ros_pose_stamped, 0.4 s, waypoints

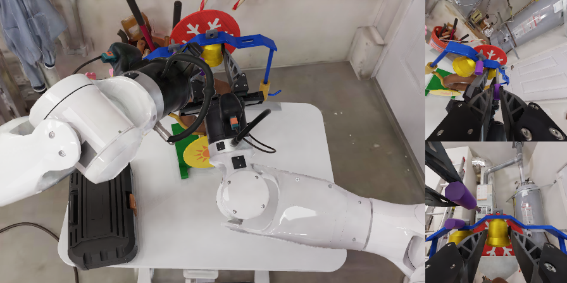R 530 -32 374, 90 20 38, 22 -98 0, 37. L 452 -11 414, 79 -46 -41, 11 -55 83, 13. Camera 7 -15 868, 56 -3 -83, -1 -100 3
right_pose: {position: {x: 0.5299, y: -0.0319, z: 0.3743}, orientation: {x: -0.552, y: -0.061, z: -0.827, w: 0.090}}
right_gripper: {position: 0.0372}
left_pose: {position: {x: 0.4520, y: -0.0111, z: 0.4136}, orientation: {x: 0.800, y: 0.251, z: 0.365, w: 0.404}}
left_gripper: {position: 0.0133}

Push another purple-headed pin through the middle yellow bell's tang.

right_pose: {position: {x: 0.5297, y: -0.0319, z: 0.3749}, orientation: {x: -0.555, y: -0.063, z: -0.824, w: 0.094}}
right_gripper: {position: 0.0000}
left_pose: {position: {x: 0.4581, y: -0.0276, z: 0.4130}, orientation: {x: 0.801, y: 0.252, z: 0.365, w: 0.402}}
left_gripper: {position: 0.0000}
